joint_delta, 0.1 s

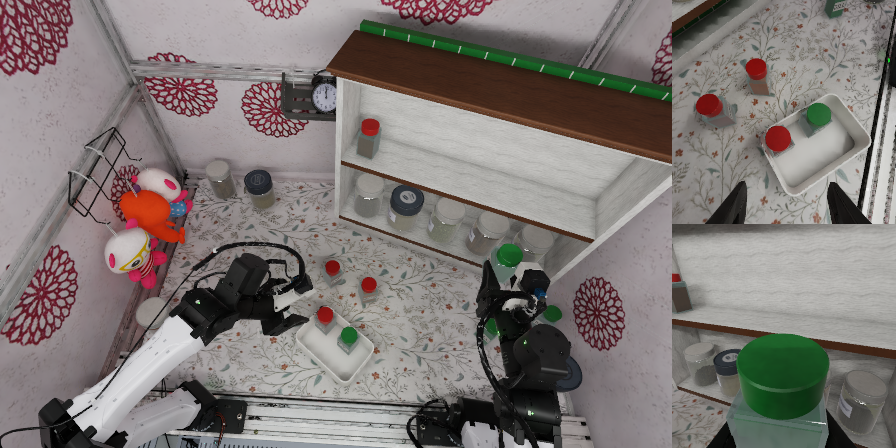R joints -6 28 46 -19 -5 2, 240 -311 375, 100 -1 0, -1 -100 -1, 46. L joints -34 63 57 -43 24 26, 201 81 216, 26 -67 -70, -94 -35 -1, 57. Camera -91 -3 982, 57 2 -82, 5 -100 1

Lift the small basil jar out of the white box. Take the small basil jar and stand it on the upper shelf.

R415553553464477492482 L488458417575467451501
